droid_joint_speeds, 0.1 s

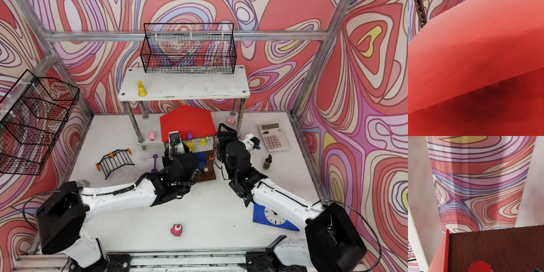R joints 35 75 42 24 23 93, 382 -128 262, 97 18 -14, -14 -3 -99, 70. L joints -58 95 60 11 -65 -22, 349 39 238, 97 17 -18, 18 -98 1, 32. Camera -123 -58 873, 63 -1 -78, -2 -100 -1

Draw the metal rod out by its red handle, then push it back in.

[0.00, 0.00, 0.00, 0.00, 0.00, 0.00, 0.18, 0.00, 0.00, 0.00, 0.00, 0.00, 0.00, 0.63]
